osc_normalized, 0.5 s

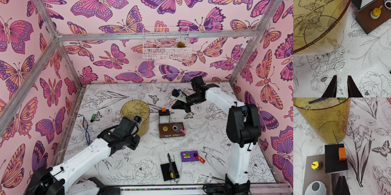R 418 -84 143, 4 78 -63, 100 -7 -2, 0. L 243 137 123, 44 -27 -85, -52 -86 1, 17. Camera -117 66 887, 64 0 -77, -2 -100 -2

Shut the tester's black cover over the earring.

[0.088, 0.114, -0.045, -0.044, -0.008, -0.026, 1.00, -0.005, 0.003, -0.002, -0.001, 0.008, -0.003, 0.61]
